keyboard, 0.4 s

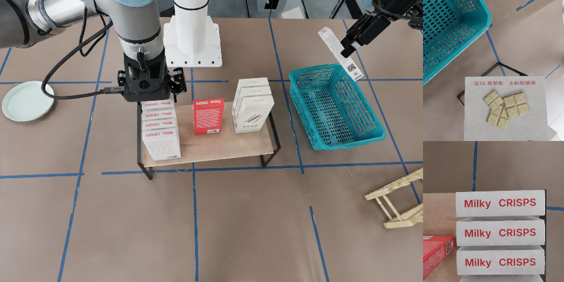R -112 502 339, -1 100 0, -99 -1 -12, 87. L 370 438 470, -52 79 -34, -30 -54 -79, 76. Camera 798, 5 91 42, 100 -5 0

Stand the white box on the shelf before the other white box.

R> d20 r70 w17 e18 L> a108 r26 s14 i6 q14 j22 x1
